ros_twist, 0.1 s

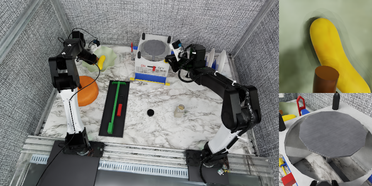R 469 -87 211, 63 68 -37, 74 -67 3, 17. L 540 368 57, 38 -23 -90, -50 -86 1, 17. Camera -161 22 871, 51 3 -86, 9 -100 1

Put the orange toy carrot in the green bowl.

right_twist: {linear: {x: -0.010, y: 0.007, z: -0.006}, angular: {x: -0.01, y: 0.00, z: -0.58}}
right_gripper: {position: 0.000}
left_twist: {linear: {x: 0.002, y: 0.000, z: -0.031}, angular: {x: -0.01, y: -0.02, z: 0.00}}
left_gripper: {position: 0.000}
